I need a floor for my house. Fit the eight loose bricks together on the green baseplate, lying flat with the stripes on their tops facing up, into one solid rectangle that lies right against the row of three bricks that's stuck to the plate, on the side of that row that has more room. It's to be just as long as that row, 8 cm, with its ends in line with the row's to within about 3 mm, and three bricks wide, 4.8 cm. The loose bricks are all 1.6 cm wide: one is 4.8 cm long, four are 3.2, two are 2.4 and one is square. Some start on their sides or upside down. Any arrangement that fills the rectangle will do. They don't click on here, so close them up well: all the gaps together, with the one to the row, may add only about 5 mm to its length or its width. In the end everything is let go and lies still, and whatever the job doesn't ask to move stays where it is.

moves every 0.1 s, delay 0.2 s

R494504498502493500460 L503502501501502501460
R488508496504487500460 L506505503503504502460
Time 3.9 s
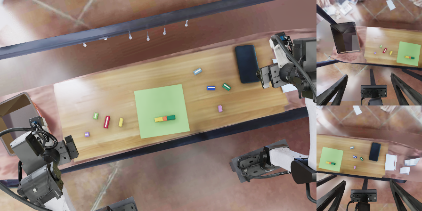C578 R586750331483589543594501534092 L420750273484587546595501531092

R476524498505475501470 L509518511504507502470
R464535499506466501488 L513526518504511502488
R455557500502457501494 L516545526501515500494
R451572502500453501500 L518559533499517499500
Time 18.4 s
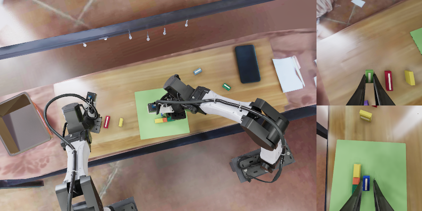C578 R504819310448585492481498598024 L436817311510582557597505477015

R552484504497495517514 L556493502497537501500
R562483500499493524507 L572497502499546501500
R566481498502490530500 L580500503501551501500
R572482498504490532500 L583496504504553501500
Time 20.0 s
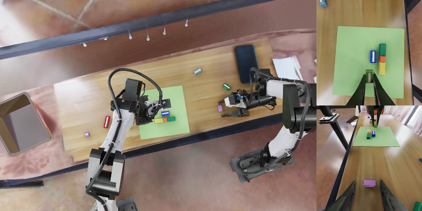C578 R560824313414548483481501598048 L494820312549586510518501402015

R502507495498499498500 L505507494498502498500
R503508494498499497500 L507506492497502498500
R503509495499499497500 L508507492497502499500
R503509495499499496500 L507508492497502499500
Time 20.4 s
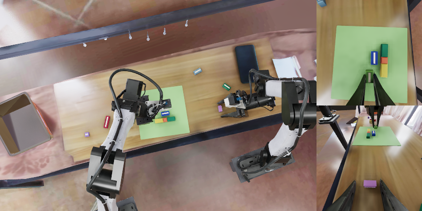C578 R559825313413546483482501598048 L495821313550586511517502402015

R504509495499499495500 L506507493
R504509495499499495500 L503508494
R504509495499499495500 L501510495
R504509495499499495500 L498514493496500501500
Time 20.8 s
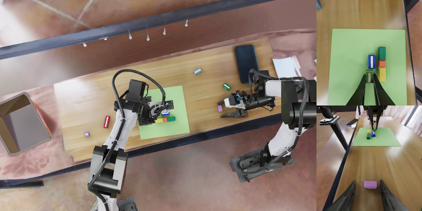C578 R559825313412544483482501598048 L498822312551586509515502401015

R504509495499499495500 L495517491495500503500
R504509495499499495500 L494520490494500504500
R504509495499499495500 L494523489493500504500
R504509495499499495500 L494523489493500504500
R504509495499499495500 L494523489493499504500
R504509495499499495500 L494523489493499504500
R504509495499499495500 L494523489493499504500
R504509495499499495500 L494523489493499504500
R504509495499499495500 L494523489493499504500
R504509495499499495500 L494523489493499504500
R504509495499499495500 L494522489493499504500
R504509495499499495500 L497501494499500501500
R504509495499499495500 L501480500505500498500
R504509495499499495500 L501475501506500498500
R504509495499499495500 L501470501507500498500
R504509495499499495500 L492469506506499498500
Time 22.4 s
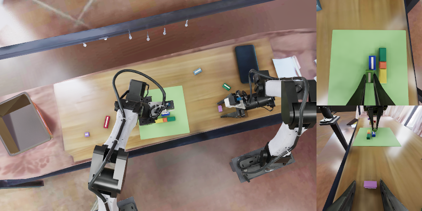C578 R559825313412544483482501598048 L498822312551585510514503401015

R504509495499499495500 L482470509504498499500
R504509495499499495500 L476491503499498503500
R504509495499499495500 L472506503497497505500
R504509495499499495500 L483514495496499505500
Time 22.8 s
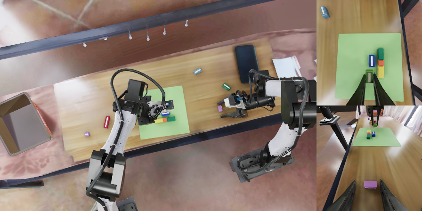C578 R559825313412544483482501598048 L497817312551585511514505401015

R504509495499499495500 L492520488495500505500
R504509495499499495500 L499518488495501502500
R504509495499499495500 L502517489495501500500
R504509495499499495500 L503516492497501499500
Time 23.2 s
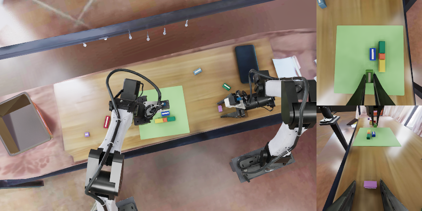C578 R559825313412544483482501598048 L493820311549587509514502401015

R504509495499499495500 L503515492497501498500
R504509495499499495500 L504508496498500498500
R504509495499499495500 L505501501499498498500
R504509495499499495500 L507499502
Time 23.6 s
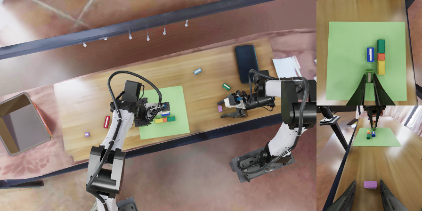C578 R559825313412544483482501598048 L494823311549587508514501401015

R504509495499499495500 L508499501498498498500
R504509495499499495500 L509499501498498498500
R504509495499499495500 L509499502498498498500
R504509495499499495500 L508498503499498498500
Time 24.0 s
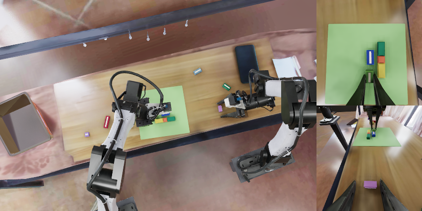C578 R559825313412544483482501598048 L495824311550586508513501401015

R504509495499499495500 L507497504
R504509495499499495500 L504502500498498498500
R504509495499499495500 L502507496496498499500
R504509495499499495500 L499511495496498501500
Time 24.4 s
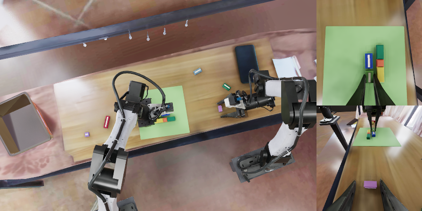C578 R559825313412544483482501598048 L497824310550586507513501401015

R504509495499499495500 L496514494496499503500
R504509495499499495500 L496515493495499503500
R504509495499499495500 L496518492494499503500
R504509495499499495500 L496518493494499503500
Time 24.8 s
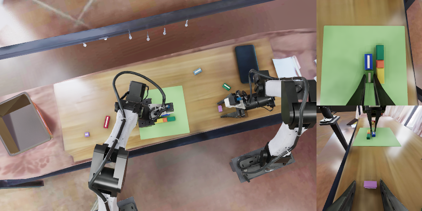C578 R559825313412544483482501598048 L497825310550586506513500401015

R504509495499499495500 L495518493494499503500
R504509495499499495500 L495518492495499503500
R504509495499499495500 L495518492495498504500
R504509495499499495500 L495518492494498504500
R504509495499499495500 L495518492494498504500
R504509495499499495500 L495518492495499504500
R504509495499499495500 L495518492495499504500
R504507496500499495468 L495510494497499503514
R504505497501499495468 L496502497499498502500
R504505498501499495485 L495502497499498503500
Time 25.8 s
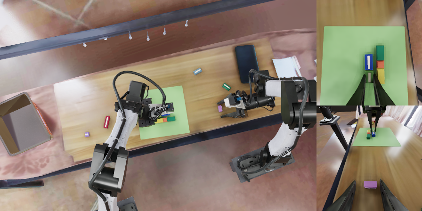C578 R559825313412544483482502598040 L498825310551586506513500401017

R504505499502499495494 L496501496499498502494
R502495504506499497494 L499488500502499500493
R501486508510500499494 L502474503506499498500
R501478512515500499504 L502466505508499497500
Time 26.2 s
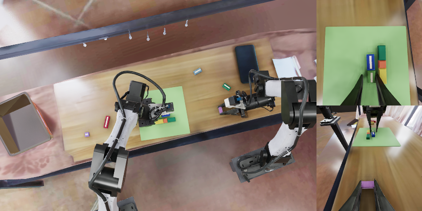C578 R559825313412544483482502598023 L498825310551586507513500401024

R500472514517500500500 L502460505510499497500
R504482512509500489500 L483470502503488500510
R508493510500500477500 L464482497495476503510
R510500507498498464500 L445493491492463503515
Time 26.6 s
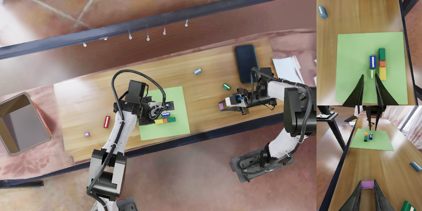C578 R559820316413547488481491598023 L498818312552584512513507401024

R511501509502496455500 L431497488492453503510
R510497512512494448500 L420496484495445501505
R510494518521492444500 L415495480497440500500
R508493522528490442500 L407496475497436500500
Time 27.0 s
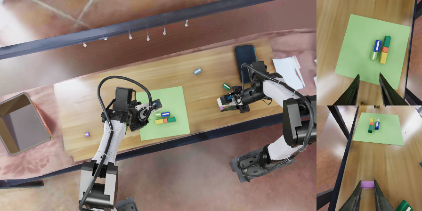C578 R559819315434572479470500595023 L484817309545586524543503410040

R507493524532490442500 L404498472498434499500
R503489523536489446500 L406498471499435499500
R498485523539489452500 L409499470499437499500
R495486520538489460500 L419498473500445500500
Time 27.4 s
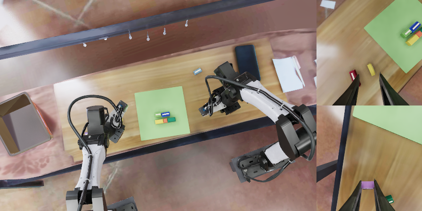C578 R556818315486599490449501586023 L456816301523586546587502451040

R493486518536490468500 L427499475501451500500
R494489516528493478500 L446506479499464500500
R493491513521495486500 L461513481497473500500
R500498509513498492500 L481515487497485500500
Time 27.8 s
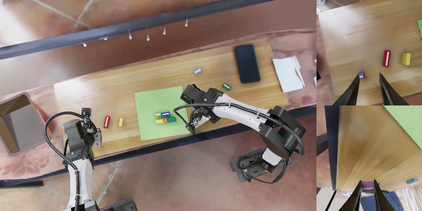C578 R552818314525595520432502574023 L432817293498586551600502501040

R506506504507500495500 L493518491497492500500
R505510502503500498500 L500519493498498500500
R505514499500500499500 L503520495498500499500
R504513499 L503519494498500499500
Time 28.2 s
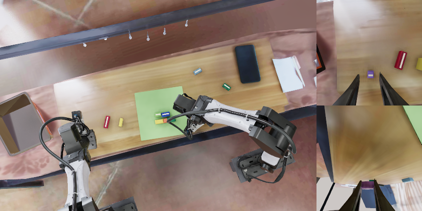C578 R552819315533590530429502571023 L427820292492586551599502513040

R503512498499499500500 L504517494498501498500
R504509498 L504515491497501498500
R504506498499499498500 L503513489495500499500
R504505498 L502512490495500499500
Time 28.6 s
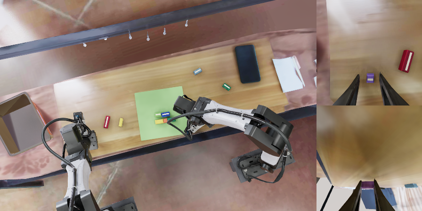C578 R552824314533590530429503571023 L427825292493586550599501513040

R504505499 L501512490495499499500
R504505499 L502512490495499499500
R505505498 L501512490495499499500
R505505498 L501512490495499499500
R505505498 L501511490495499499500
R505505499 L501512490495499499500
R505505499 L501512491495499499500
R505505498 L501512490495499499500
R505505498 L501512490495499499500
R503501499500500499514 L501512490495499499500
R502498500500500501500 L501512490495499499500
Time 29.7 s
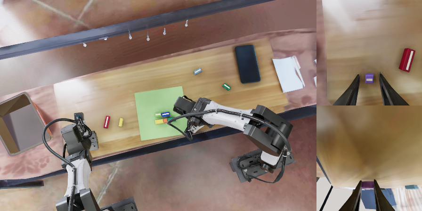C578 R552824314533590530429503570023 L428826291494586550599500512040

R501497501500500501511 L501512490495499499500
R499497501 L501512490495499499500
R495489503502500506500 L501512490495499499500
R492481505504500509500 L501511491495499499500
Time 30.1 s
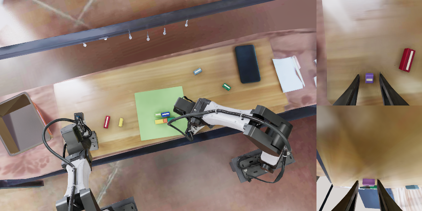C578 R553824314534589530428504570037 L428826291494586550599500512040

R490472506506500512500 L501512490495499499500
R489465507508500513500 L501512490495499499500
R493471507502509511500 L501511490495499499500
R498480506495518508500 L501512490495499499500
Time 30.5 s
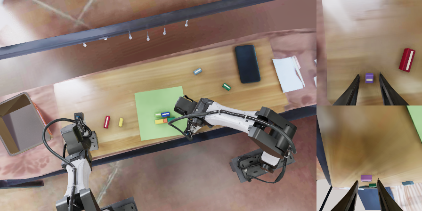C578 R551821314528591532428498570038 L428826291494586550599500512040

R497487504489528511500 L501512491495499499500
R493491502487536516500 L501512490495499499500
R495493497487543523500 L501511490495499499500
R496491495488548528500 L502512490495499499500
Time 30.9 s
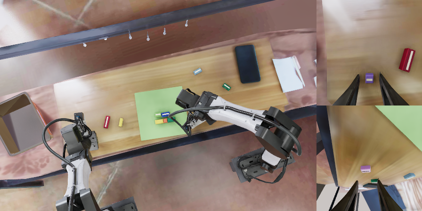C578 R552816315527594522440499580038 L428826291494586550599500512040

R495489497491554533500 L501512491495499499500
R495487498494558535500 L501512490495499499500
R498488499498559535500 L501512490495499499500
R501490500500560533500 L501512490495499499500
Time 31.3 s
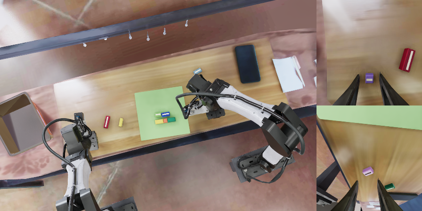C578 R552817313508600501483500599038 L428826291494586550599500512040

R504490501504557531500 L502512490495499499500
R505491502507555528500 L501512490495499499500
R506492502510547523500 L501512490495499499500
R506494502512540518500 L501512490495499499500
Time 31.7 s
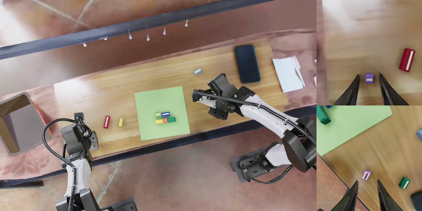C578 R551817314476596512538498592038 L428826291494586550599500512040

R505497502511529512500 L501512490495499499500
R505499502509521508500 L501511491495499499500
R506505504505513503500 L501512490495499499500
R505510503502508500500 L501512490495499499500
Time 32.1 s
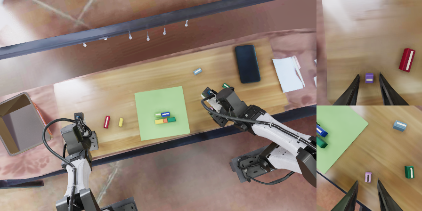C578 R550818313465588532566499575038 L428826291494586550599500512040

R502512502501503500500 L501512490495499499500
R501514499500501501500 L502512491495499499500
R500511499501500501500 L501512490495499499500
R499509499501499501500 L501512490495499499500
